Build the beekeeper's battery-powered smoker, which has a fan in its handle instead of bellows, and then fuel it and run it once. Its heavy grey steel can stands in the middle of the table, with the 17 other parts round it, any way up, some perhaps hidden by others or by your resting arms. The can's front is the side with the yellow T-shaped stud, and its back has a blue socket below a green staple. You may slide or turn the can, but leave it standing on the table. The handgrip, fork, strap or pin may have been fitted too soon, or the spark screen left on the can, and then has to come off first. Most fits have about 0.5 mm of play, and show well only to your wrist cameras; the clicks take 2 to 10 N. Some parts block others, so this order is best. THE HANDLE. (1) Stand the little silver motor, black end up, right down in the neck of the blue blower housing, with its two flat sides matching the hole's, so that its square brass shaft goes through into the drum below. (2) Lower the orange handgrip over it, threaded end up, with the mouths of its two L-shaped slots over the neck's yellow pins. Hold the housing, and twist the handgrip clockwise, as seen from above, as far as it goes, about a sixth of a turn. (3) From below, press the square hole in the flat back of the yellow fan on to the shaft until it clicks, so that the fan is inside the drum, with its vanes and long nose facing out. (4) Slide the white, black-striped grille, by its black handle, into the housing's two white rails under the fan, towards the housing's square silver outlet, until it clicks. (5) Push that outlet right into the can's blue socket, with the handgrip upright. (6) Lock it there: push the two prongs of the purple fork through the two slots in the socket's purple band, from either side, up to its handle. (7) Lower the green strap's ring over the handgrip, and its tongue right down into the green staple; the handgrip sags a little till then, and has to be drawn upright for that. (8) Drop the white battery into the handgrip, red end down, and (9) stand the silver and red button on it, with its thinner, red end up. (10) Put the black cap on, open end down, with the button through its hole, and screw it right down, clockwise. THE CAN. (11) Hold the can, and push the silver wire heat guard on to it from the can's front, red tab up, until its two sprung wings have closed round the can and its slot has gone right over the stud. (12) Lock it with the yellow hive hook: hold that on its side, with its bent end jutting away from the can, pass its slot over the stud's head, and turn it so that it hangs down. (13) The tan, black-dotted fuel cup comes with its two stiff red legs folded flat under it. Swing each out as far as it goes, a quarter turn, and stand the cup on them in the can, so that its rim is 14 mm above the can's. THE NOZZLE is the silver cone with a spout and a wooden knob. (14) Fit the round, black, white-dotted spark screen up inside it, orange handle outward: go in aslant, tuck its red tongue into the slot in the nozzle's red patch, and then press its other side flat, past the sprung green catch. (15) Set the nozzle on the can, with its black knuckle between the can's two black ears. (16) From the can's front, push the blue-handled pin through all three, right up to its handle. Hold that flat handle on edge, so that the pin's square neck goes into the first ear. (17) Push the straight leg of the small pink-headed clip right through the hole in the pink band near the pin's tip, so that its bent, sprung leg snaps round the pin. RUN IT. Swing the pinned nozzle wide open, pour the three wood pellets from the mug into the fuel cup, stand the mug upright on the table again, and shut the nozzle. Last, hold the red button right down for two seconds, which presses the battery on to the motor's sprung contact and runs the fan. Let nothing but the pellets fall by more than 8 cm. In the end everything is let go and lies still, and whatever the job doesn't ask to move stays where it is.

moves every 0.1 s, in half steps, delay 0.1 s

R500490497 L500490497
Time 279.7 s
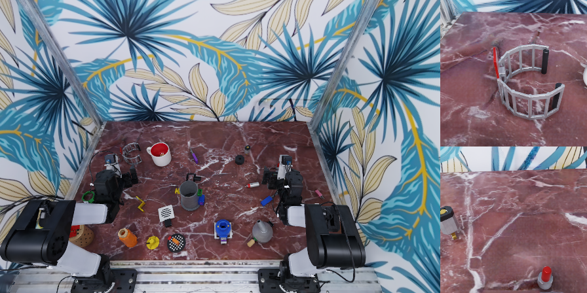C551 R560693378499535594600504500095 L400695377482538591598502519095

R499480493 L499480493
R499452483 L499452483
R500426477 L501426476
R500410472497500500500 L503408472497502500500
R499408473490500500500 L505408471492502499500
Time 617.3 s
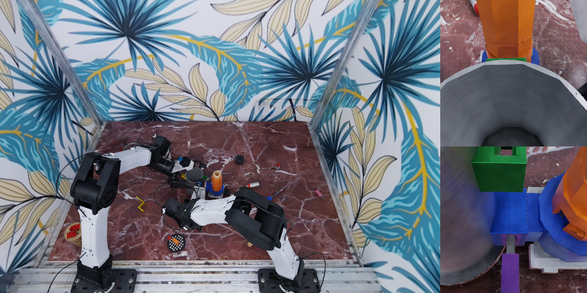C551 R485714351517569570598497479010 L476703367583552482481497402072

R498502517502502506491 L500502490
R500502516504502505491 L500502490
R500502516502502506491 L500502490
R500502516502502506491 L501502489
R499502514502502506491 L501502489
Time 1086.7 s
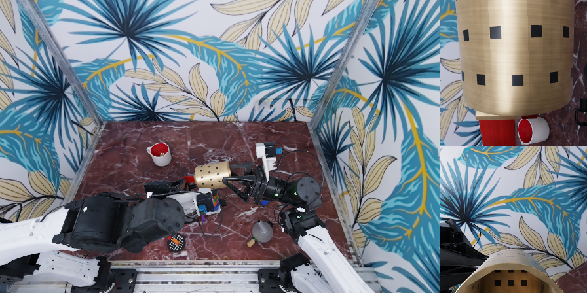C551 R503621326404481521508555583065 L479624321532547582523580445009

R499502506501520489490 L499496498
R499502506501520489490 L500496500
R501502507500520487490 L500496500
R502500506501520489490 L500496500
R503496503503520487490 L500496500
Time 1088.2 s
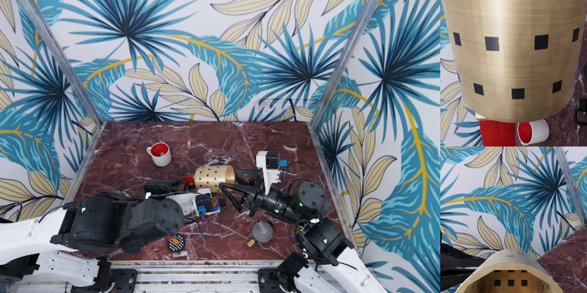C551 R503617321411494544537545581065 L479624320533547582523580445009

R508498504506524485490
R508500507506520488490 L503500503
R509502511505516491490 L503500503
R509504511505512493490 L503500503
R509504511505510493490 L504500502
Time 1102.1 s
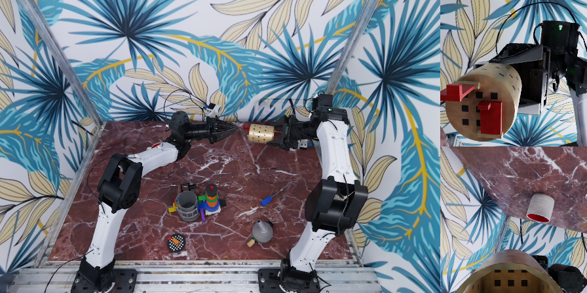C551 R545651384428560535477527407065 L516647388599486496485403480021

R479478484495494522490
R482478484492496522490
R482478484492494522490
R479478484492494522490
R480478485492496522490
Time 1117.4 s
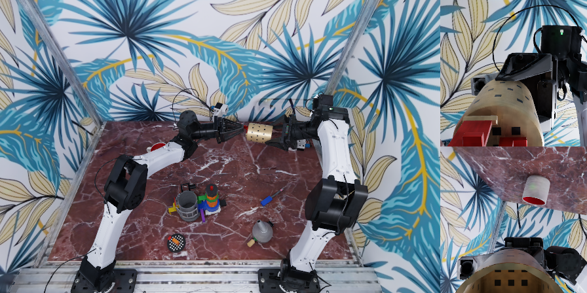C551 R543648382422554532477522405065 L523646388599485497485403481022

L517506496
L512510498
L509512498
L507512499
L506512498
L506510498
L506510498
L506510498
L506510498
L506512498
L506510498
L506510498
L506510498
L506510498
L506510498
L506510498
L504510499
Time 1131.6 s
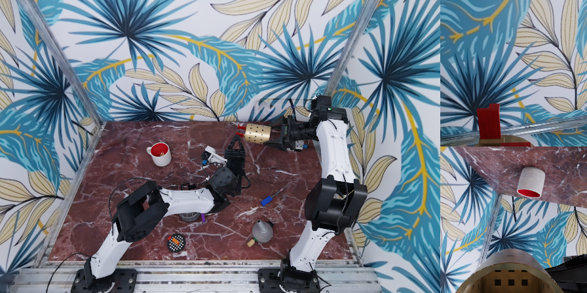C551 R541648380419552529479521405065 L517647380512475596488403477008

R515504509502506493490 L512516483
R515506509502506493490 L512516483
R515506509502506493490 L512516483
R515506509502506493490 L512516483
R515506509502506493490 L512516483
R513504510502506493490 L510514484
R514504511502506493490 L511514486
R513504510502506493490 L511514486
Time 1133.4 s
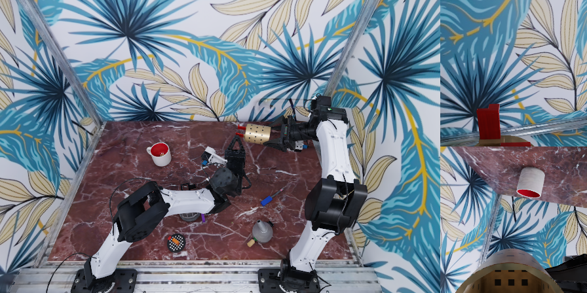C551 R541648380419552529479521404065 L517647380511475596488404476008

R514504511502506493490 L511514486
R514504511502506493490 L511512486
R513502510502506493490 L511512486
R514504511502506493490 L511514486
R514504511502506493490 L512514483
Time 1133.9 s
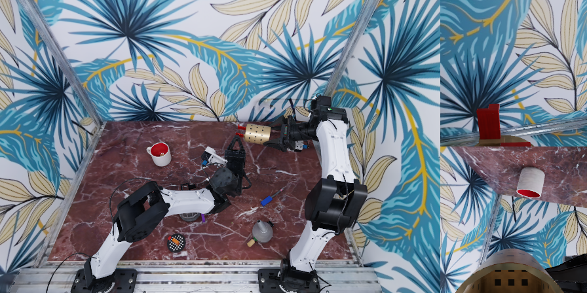C551 R541648380419552529479521404065 L517647380511475596488404476008

R513502510502506493490 L509514480
R514504511502506493490 L510514477
R514502511504506492490 L508516475
R514502511504506492490 L510516477
R514502511504506492490 L510516477
R516504513504506492490 L509516480
R516504513504506492490 L509516480
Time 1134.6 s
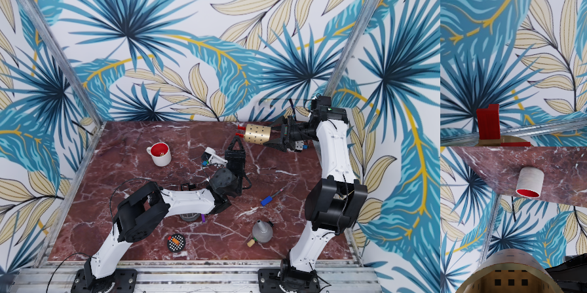C551 R541648380419552529479520404065 L517647379511475596488404476008

R514504514504506492490 L509516480
R514504514504506492490 L509516480
R514504514504506492490 L509516480
R516504513504506492490 L509516480
R516504513504506492490 L509516480
R516504513504506492490 L509518480
R514504514504506492490 L509516480
R514504514504506492490 L509516480
R514504514504506492490 L509516480
R516504513504506492490 L509516480
R514504514504506492490 L509516480
R514504514504506492490 L509516480
R516504513504506492490 L509516480
R516504513504506492490 L509516480
R514504514504506492490 L502502496499502498516
R516504513504506492490 L492488512500500500516
R512504508504504492490 L494490512500502500511
R492504493 L494496515
R479502486497492500490 L499496511
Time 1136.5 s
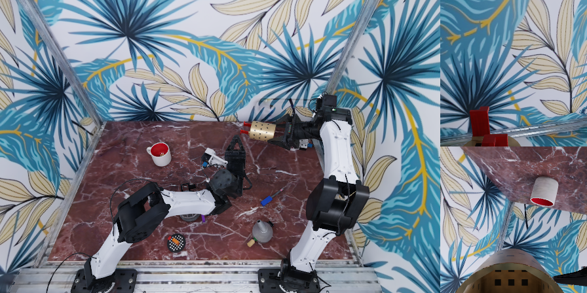C551 R546648384423553536473524407065 L517647378510474596485404476023

R476502483496490501490 L499496511499502506500
R475502482496490501490 L499496511498502507500
R475502482496490501490 L499496511498502507500
R475502482496490501490 L499496511498502507500
R475502482496490501490 L499496511498502507500
R475502482496490501490 L499496511498502507500
R481502482496492501490 L500496510499502506500
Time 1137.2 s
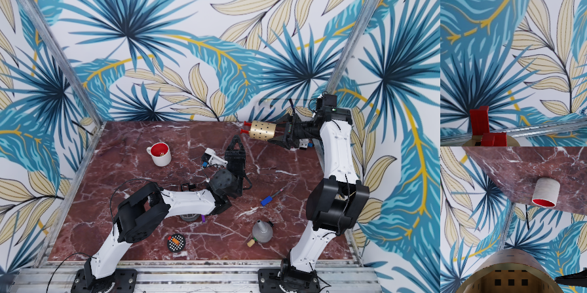C551 R546648384424554536473524407065 L517647378510474596485404476023

R483502485497492500490 L501494507
R488500489 L501496504
R492500493 L503496500
R493498495 L503496500
R493498495 L503496500
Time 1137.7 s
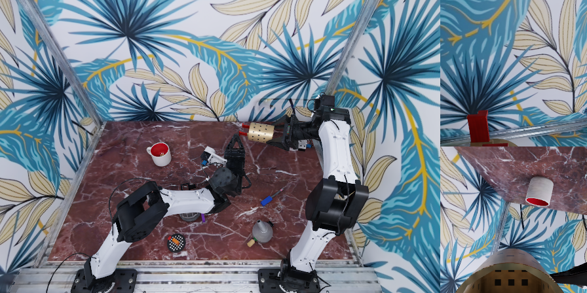C551 R544649382423554533475522406065 L517647380511475596487404476023

R493498495
R493498495
R492498496
R492498496 L501496502
R493498495 L500496500
R495498497 L500496500
R495498497 L500496500
R495498497 L498496501
R495498497
R495498497 L499500493
R495498497 L499502486
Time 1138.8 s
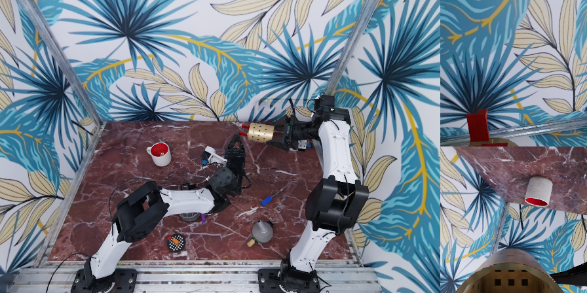C551 R544649382423554533475522406065 L517647380511475596487404476023

R494498499 L495510471498500504500
R497498500 L490520459498502507500
L477528462496508524500
L471532467495516535500
L457528488494528553500
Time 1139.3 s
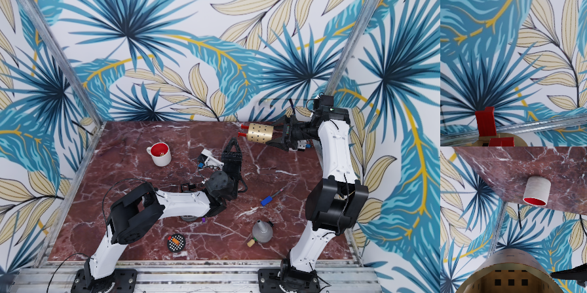C551 R544649382423554532476522405065 L514648377513476596490403478023

L451524509494536569500
L444530530493540580500
L448544534491544587500
R497488500 L460562524486550594500
R496476498502498499490 L467578516482554599500
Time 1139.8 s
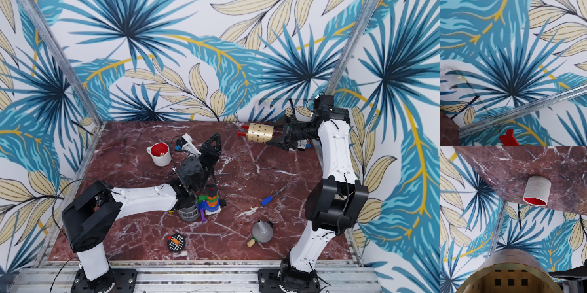C551 R544648382423554532476523406065 L499646380538489592525406479023

R482466491508488494490 L464588503480556593500
R468470482514480489490 L458594490479558589500
R446490469522464477490 L452598454474560570500
R432508457530452468490 L447596425472560554500
R424516448543444460490 L441596389466560535500
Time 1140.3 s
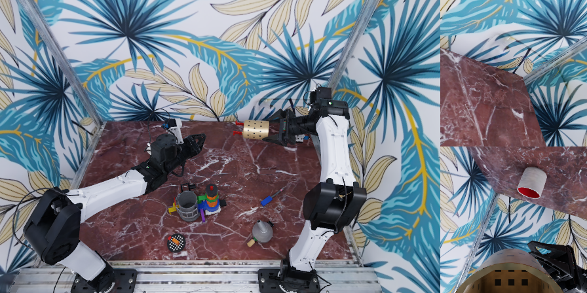C551 R537641379422556528490534406065 L485654382561522576560424475023

R425516445552440456490 L437600368462560520500
R427514441558438453490 L438600363460558511500
R428512445562436452490 L439592364461556506500
R430514451563436454490 L448582375464552503500
R432520457563438454490 L452574384466548502500
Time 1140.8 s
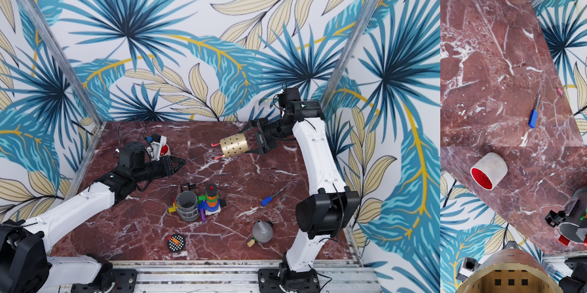C551 R518644368428568514538556427065 L469666361577542548558424472023

R434522460565438453490 L463564397470542501500
R435520465565440453490 L466560407473538501500
R435516468568440453490 L473554419478532502500
R438516471568440453490 L476548429480528501500
R439516472568442453490 L482542443483524501500
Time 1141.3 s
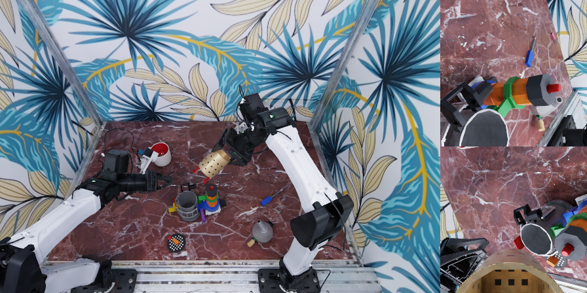C551 R499647356442581509577559475065 L460673346585547525553420472023

R440514477569442455490 L484538451487520500500
R438512481570442456490 L490532462490516500500
R436512485570442456490 L493528469490512500500
R436512490570444456490 L498526478493508501500
R432514496568446457490 L499524486493506501500
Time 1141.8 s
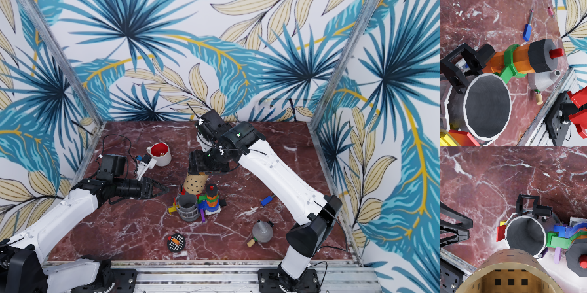C551 R483650343457589516587536533065 L457675340587548515550418472023

R439520508562454462490 L500522490496504501500
R449524516556462470490 L500522490496504501500
R469528528545478479490 L499522493496502501500
R482538532536490487490 L499522493493502501500
R494546533524500491490 L499522493493502501500
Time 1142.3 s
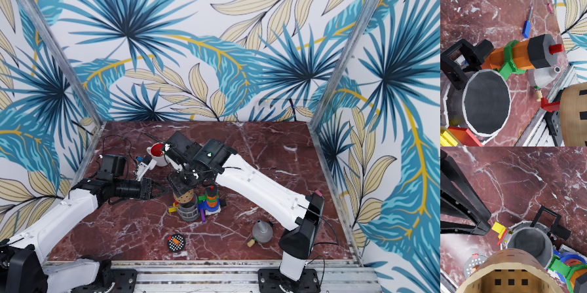C551 R472654337465590527575509566065 L457675339587548514550418471023

R498540532520504496490 L499522493493502501500
R497520531518506503490 L499520493496502501500
R497510528518506506490 L499520493
R499496527518508506490 L499520493
R502488524518508506490 L499520493496502501500
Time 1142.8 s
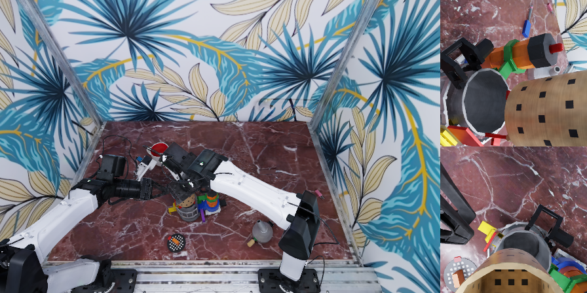C551 R471666338470591528572502569065 L457675339587548514550418472023

R503482526516508507490 L499520493
R505482522515508506490 L499518496
R506482521514508504490 L500512497
R508482519514508504490 L500508500
R508482519514508504490 L500508500
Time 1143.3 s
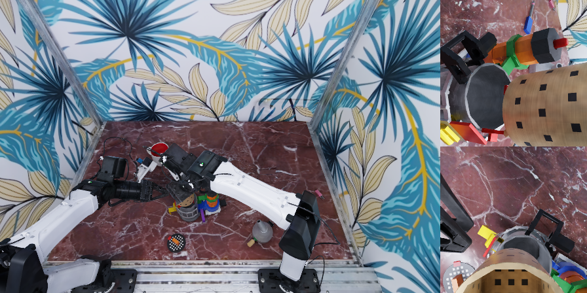C551 R470666339469591529572503569065 L457677338587548513550418472023

R508484519514508504490 L500508500
R508482519514508504490 L500508500
R508482519514508504490 L501508502
R508482519514508504490 L501508502
R508482519514508504490 L500506503
R508482519514508504490 L500506503
R508482519514508504490 L500506503
R508482519514508504490 L500506503
R507484518513506503490 L501506502
R504488515510504502490 L501506502
R500496510506504501490 L501504502
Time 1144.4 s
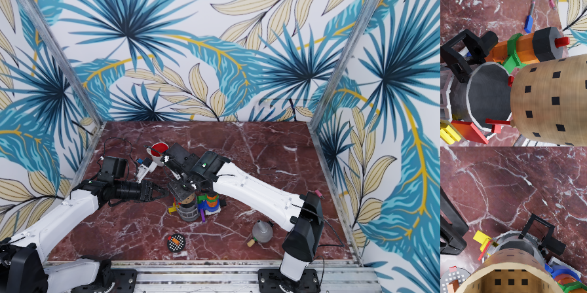C551 R471664340468589534574501568065 L457678338587548512550418472023

R501502507
R501504504
R501504504
R500504503
R500504503
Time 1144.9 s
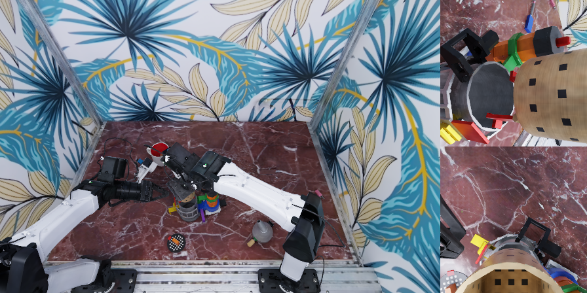C551 R471664341468588535574500567065 L457678338587549512550418472023

R500504503
R501504504
R500504503
R500504503
R501504502
R501504502
R501504502
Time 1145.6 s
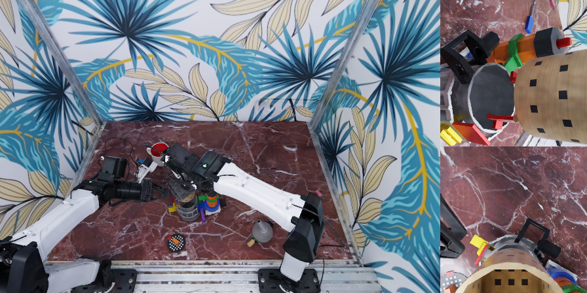C551 R471664341468588536574499567065 L457678338587548512550418472023

hold
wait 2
R500506500
R500510500499500498490
R500510500
R500504500
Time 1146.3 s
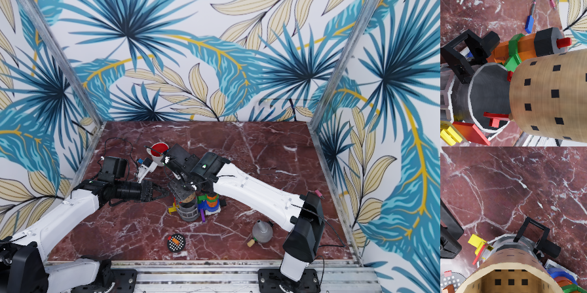C551 R471665341469588536574499567065 L457678338587548512550418473023

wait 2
R500506500
R500510500
R500510500
R498506501
R498500501
hold
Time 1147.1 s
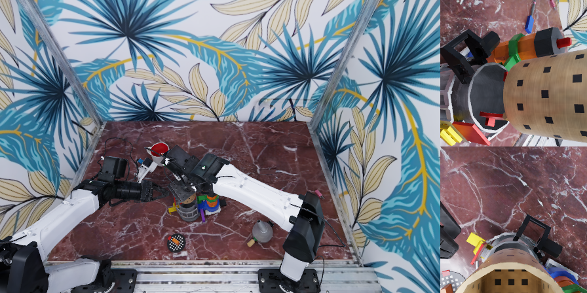C551 R471667341470588535574499567065 L457678338587548512550418473023

hold
R500504500
R500510500
R500508500
hold
R498496501
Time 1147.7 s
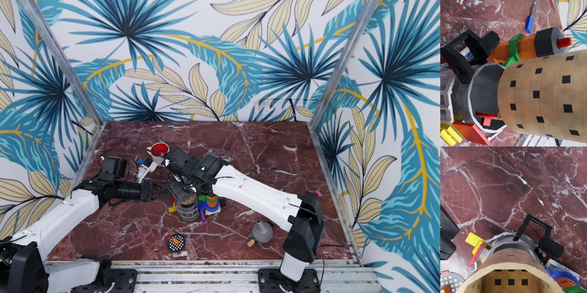C551 R471668341470589535574499567065 L457678338587548512550418473023

R498496501
hold
hold
R500504500
R500510500
R500508500
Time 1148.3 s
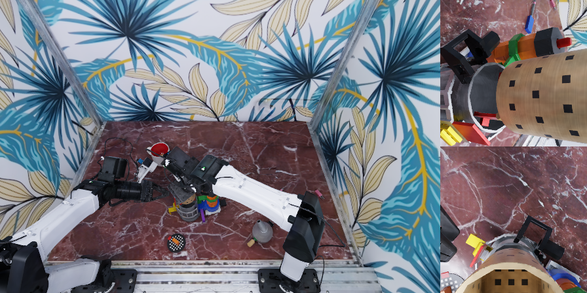C551 R471668341469588536574499567065 L457678338587548512550418473023

R500504500
hold
hold
hold
R500506500
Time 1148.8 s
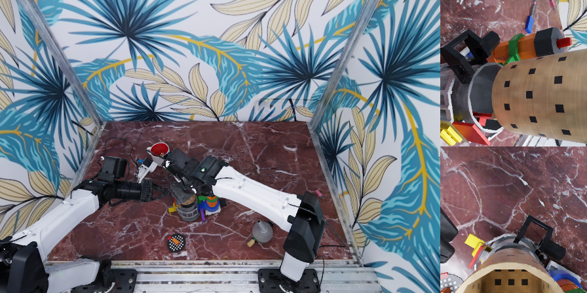C551 R471669341469588536574499567065 L457678338587548512550418473023

R500512500
R500510500
R497510500
R497510500
R497510500
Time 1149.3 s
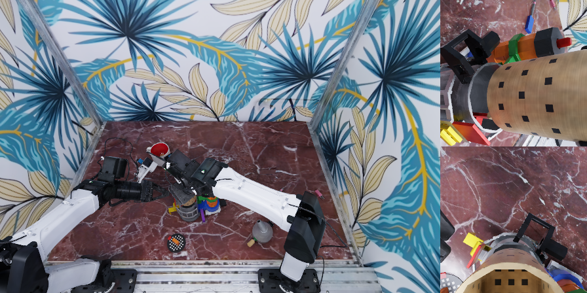C551 R471671341470588535574499567065 L457678338587548512550418473023

R498512501
R497510503
R496508501
R497504500
hold
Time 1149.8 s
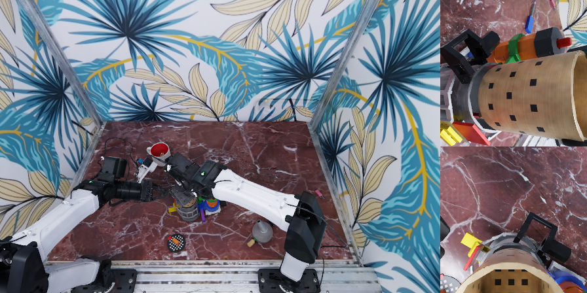C551 R471674341470589535574499567065 L457678338587548512550418473023

hold
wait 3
R500504500
R501508502
R500508500
R500504500
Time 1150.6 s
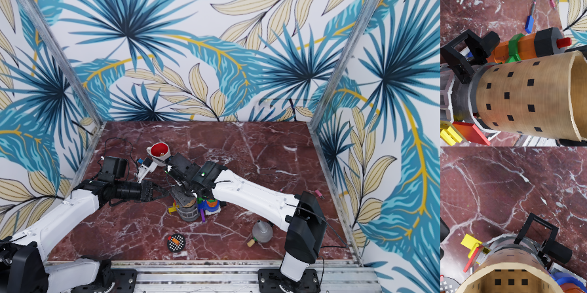C551 R471675341469588536574499567065 L457678338587548512550418473023

hold
hold
R498504501
R498510501
R500510500
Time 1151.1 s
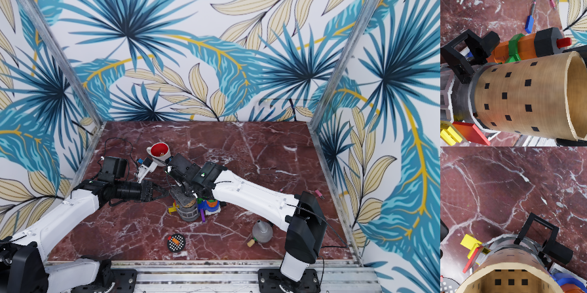C551 R471675341469588536574499567065 L457678338587548512550418473023

R500506500
hold
hold
R498504501
R500510503500500500490
R501508502
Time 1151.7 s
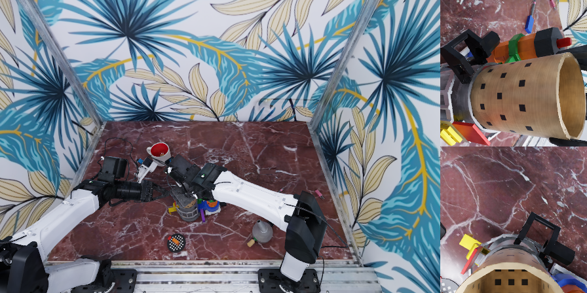C551 R471676341469588536574499567065 L457678338587548512550418473023

R500506500
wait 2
R500504500
R500508500
R500508500
R500506500
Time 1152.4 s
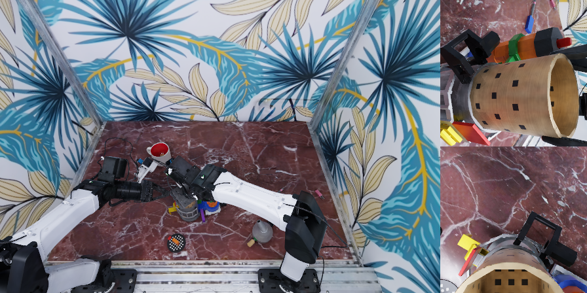C551 R471678341469588536574499567065 L457678338587548512550418473023

hold
hold
R500510500
R501520502
R500528500
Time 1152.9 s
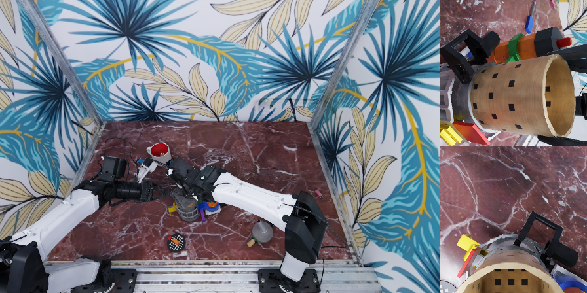C551 R471678341469588536574499567065 L457678338587548512550418473023

R498530501
R498530501
R498532501
R500532503
R498530501
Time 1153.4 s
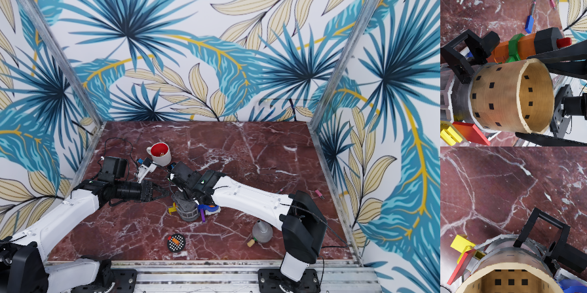C551 R471684341469588536574499567065 L457678338587548512550418473023

R498526501
R498526501
R498526501
R498528501
R498526501
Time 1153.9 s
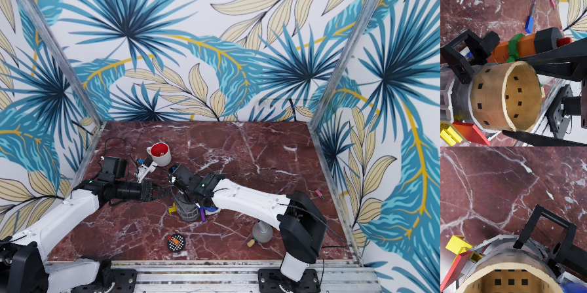C551 R471687341468588536574499567065 L457678338587548512550418473023

R500522503
R498518501
R498516501
R498516501
R498516501
R498516501
R498516501
R498516501
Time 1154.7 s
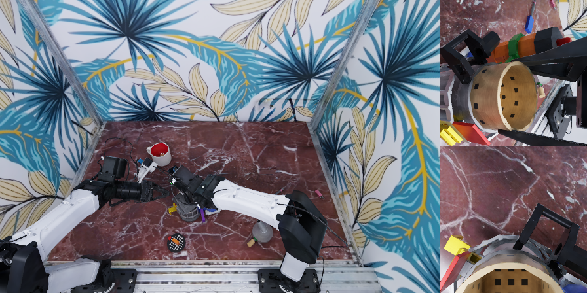C551 R471688341468587537574499567065 L457678338587548512550418473023

R500514500
R500506500
hold
hold
hold
R500500500500500500514
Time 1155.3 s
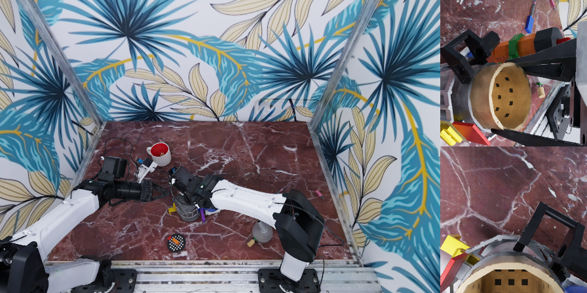C551 R471690341469588536574499567065 L457678338587548512550418473023

R501500502500500500509
R501500502500500500507
R504502499
R506504495
R508506494
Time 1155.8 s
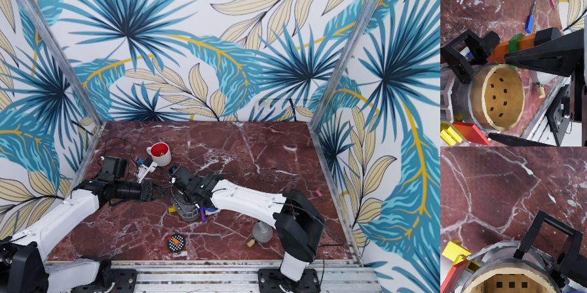C551 R470690342468587537574499567075 L457678338587548512550418473023

R508506494
R508506494
R508506494
R508506494
R508506494
R508506494
R508506494
R506504495
R505504496
R503502497
hold
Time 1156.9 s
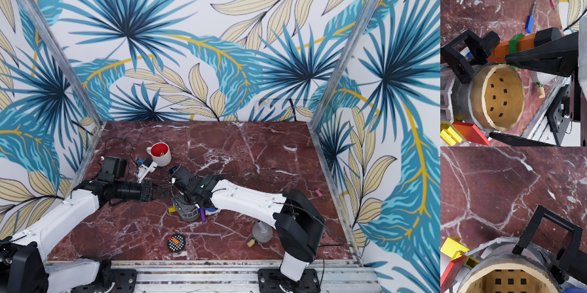C551 R471690341469588536574499567075 L457678338587548512550418473023

hold
R503494495
R505488493
R511466486
R516442479
R534420472504508499500
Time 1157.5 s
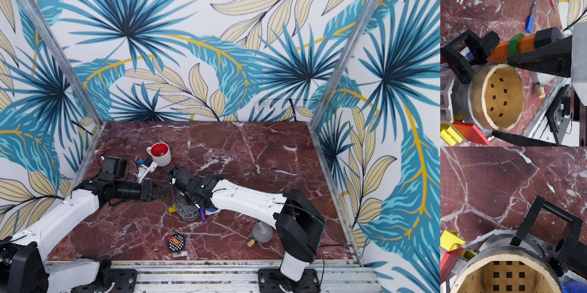C551 R473690340471589535574498567075 L457678338587548512550418473023

R548406467506514498500
R575420460510528490500
R603444455512540483500
R633478451513554472500
R656506448514564463500
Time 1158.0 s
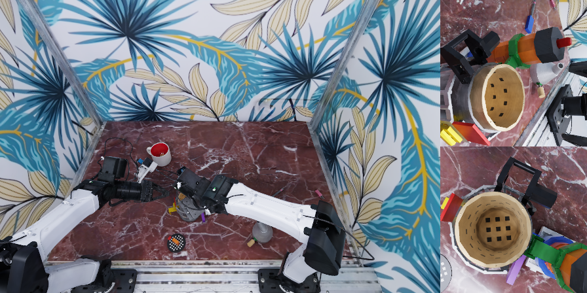C551 R482678333476589539579495561075 L457678338587548512550418473023

R666520451514570460500
R664518455517570461500
R653508461521568465500
R643502464523562468500
R627500469520554471500
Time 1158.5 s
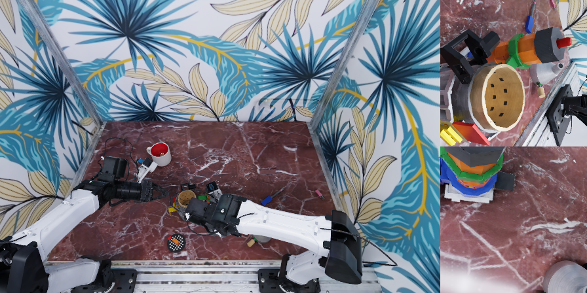C551 R510683321514588545592471527075 L457678338587548512550418473023

R618500474519548472500
R595504484511538473500
R581512489505528471500
R561518499496518470500
R549528507489510468500
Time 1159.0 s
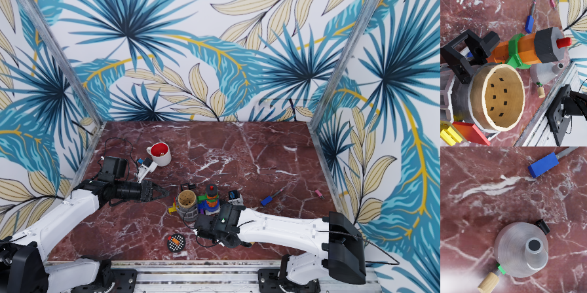C551 R527687316538583541590457504075 L457678338587548512550418473023

R539530510487506472500
R532530508487500477500
R523522507491498486500
R521518506494496489500
R515512506498496491500
